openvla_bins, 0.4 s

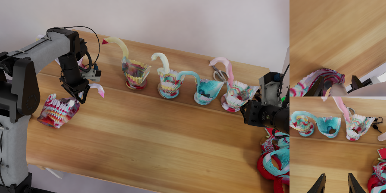R 325 42 577, -2 -10 100, 99 13 3, 39. L -259 7 736, 2 80 60, 74 39 -54, 47. Camera 715, 10 -56 -82

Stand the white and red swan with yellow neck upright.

128 128 129 127 128 128 111 128 129 128 127 128 128 128
